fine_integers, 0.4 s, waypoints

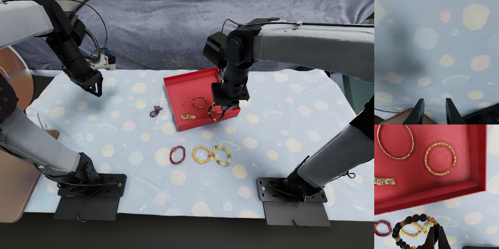R 240 -107 106, 1 0 -100, 7 -100 0, 7. L 290 338 120, -3 0 -100, -57 -82 1, 30. Camera -80 9 548, 50 1 -87, 2 -100 0
24029,-10683,10648,-31368,-1071,-106,680,29016,33799,11986,29946,-9278,-446,2962

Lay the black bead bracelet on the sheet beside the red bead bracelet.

16512,3302,9861,-31364,-3241,136,0,29025,33797,11987,29946,-9278,-428,2986
